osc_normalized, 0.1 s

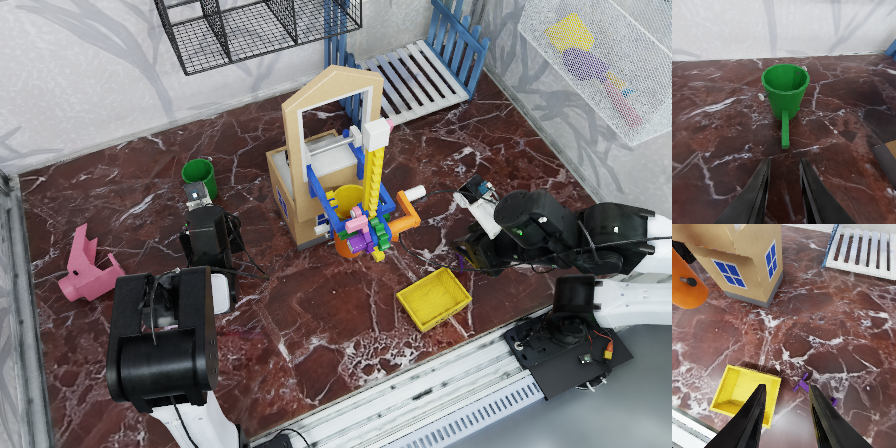R 179 -183 136, 65 24 -72, 35 -94 1, 44. L 438 206 53, 86 -8 -50, -9 -100 1, 31. Camera -105 181 857, 47 -21 -86, -40 -92 0

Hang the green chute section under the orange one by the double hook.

[-0.025, -0.044, -0.034, 0.002, 0.061, -0.156, 0.03, 0.000, 0.000, 0.000, 0.000, 0.000, 0.000, 0.30]
